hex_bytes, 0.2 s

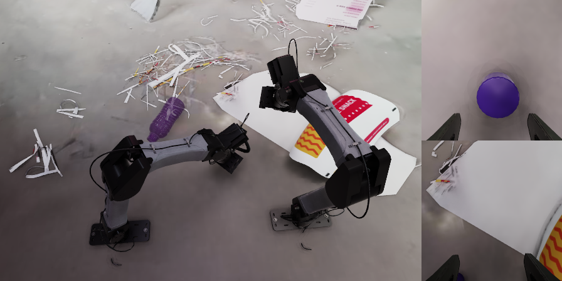R 201 685 528, 3 85 52, 99 6 -15, 69. L 40 846 394, 21 93 29, 76 3 -65, 69. Camera 898, -2 87 49, 100 2 0

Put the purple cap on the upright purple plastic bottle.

8008008008008008003EB7F57536F67F27D47EE32D
